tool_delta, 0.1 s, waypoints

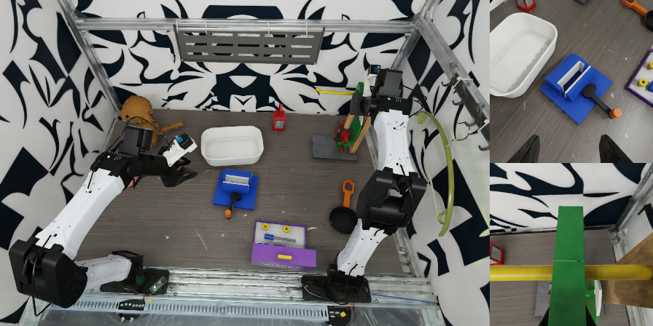R 377 639 673, 7 65 75, 99 1 -11, 16. L -163 690 455, 66 66 36, 49 -1 -87, 50. Camera 925, 0 82 57, 100 0 0

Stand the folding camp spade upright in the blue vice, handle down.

R512501490500505499484 L500500500500500501499
